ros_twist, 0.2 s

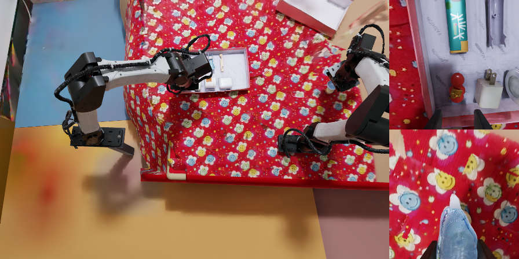R 241 -529 68, 13 -28 -95, -91 -42 0, 39. L 216 60 76, 30 -6 -95, 1 -100 7, 30. Camera -161 10 917, 22 1 -98, 4 -100 -1

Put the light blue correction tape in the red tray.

right_twist: {linear: {x: 0.038, y: 0.210, z: 0.082}, angular: {x: -0.08, y: -0.42, z: 0.84}}
right_gripper: {position: 0.000}
left_twist: {linear: {x: 0.017, y: 0.179, z: 0.140}, angular: {x: 0.05, y: 0.07, z: -0.46}}
left_gripper: {position: 0.072}
